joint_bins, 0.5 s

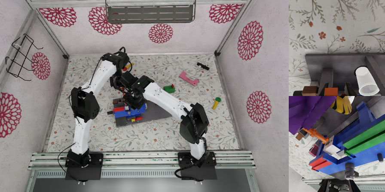R joints 47 115 104 -65 -16 83, 263 52 158, -3 35 -94, -55 -79 -28, 23. L joints -24 136 128 -86 3 -35, 400 113 108, -7 -2 -100, 18 -98 1, 22. Camera -42 -35 905, 44 1 -90, -1 -100 -2

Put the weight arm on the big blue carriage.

128 128 128 128 128 128 66 128 127 126 129 128 127 0
